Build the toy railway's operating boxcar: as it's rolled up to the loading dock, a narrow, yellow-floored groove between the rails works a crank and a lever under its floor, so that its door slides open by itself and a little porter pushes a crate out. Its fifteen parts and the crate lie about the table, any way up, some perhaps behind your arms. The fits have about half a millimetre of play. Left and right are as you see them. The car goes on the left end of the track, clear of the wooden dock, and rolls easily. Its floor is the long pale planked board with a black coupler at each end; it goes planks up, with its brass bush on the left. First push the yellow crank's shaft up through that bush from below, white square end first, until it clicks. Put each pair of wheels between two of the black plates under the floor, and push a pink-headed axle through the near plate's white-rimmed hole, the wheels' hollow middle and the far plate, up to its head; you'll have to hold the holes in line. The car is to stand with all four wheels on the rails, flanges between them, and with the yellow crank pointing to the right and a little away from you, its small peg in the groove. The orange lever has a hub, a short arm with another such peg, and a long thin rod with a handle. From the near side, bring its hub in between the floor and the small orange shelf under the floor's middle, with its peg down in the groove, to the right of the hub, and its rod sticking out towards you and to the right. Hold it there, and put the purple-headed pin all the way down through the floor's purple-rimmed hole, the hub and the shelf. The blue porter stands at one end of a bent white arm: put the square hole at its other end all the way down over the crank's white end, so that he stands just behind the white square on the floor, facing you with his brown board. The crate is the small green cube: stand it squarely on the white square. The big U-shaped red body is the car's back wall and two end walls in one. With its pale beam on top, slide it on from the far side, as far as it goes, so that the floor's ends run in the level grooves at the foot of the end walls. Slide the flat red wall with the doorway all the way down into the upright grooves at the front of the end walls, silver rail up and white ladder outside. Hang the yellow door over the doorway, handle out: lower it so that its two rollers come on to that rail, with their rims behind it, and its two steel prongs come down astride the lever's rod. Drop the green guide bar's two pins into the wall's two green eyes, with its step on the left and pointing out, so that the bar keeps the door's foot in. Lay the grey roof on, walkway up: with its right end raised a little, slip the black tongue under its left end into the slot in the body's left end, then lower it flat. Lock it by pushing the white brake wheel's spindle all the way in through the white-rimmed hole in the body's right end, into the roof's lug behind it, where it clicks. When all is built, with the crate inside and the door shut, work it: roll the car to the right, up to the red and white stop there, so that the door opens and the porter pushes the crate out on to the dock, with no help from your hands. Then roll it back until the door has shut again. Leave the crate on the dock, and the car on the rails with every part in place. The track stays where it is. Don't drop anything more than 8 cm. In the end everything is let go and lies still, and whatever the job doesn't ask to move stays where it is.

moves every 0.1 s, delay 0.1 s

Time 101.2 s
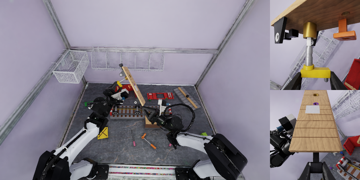C550 R511643339416475548523564573020 L478626371534486593555583493045

L499502500
hold
hold
hold
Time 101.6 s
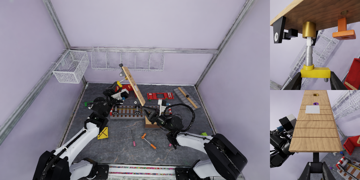C550 R511643339416475548523564573020 L478626371533486593554584493045

hold
hold
hold
hold
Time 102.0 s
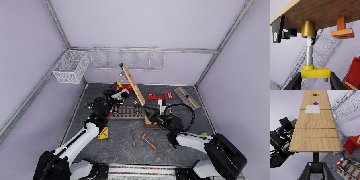C550 R511643339416475548523564573020 L478627371533487593554584493045

L504497501
L509494503
L513490504
L515489504
L513490503
